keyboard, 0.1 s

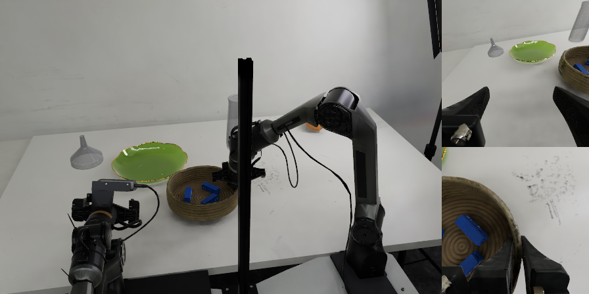R 34 685 963, -3 88 48, 100 -1 8, 11. L -288 620 808, -12 33 94, 99 12 8, 100. Camera 747, -1 50 87, 100 2 0

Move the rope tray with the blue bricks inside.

R> a2 f4 x11
